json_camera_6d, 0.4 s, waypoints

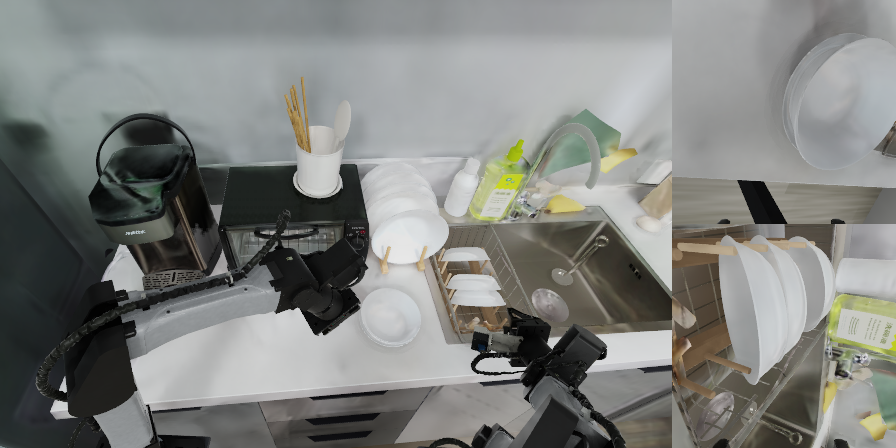R 390 217 790, 0 -33 94, 1 -94 -33, 46. L 15 186 717, 33 44 83, 79 -61 1, 43. Camera 813, 3 -68 -73
{"right": {"position": [0.390, 0.217, 0.790], "rotation": [-1.000, -0.008, -0.005, 0.009, -0.943, -0.333], "gripper": 0.046}, "left": {"position": [0.015, 0.186, 0.717], "rotation": [-0.510, -0.658, 0.554, 0.793, -0.610, 0.006], "gripper": 0.043}}

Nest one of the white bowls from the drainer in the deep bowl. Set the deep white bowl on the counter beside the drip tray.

{"right": {"position": [0.385, 0.227, 0.803], "rotation": [-1.000, -0.006, -0.030, 0.016, -0.943, -0.333], "gripper": 0.046}, "left": {"position": [0.035, 0.194, 0.733], "rotation": [-0.518, -0.641, 0.566, 0.780, -0.625, 0.005], "gripper": 0.042}}
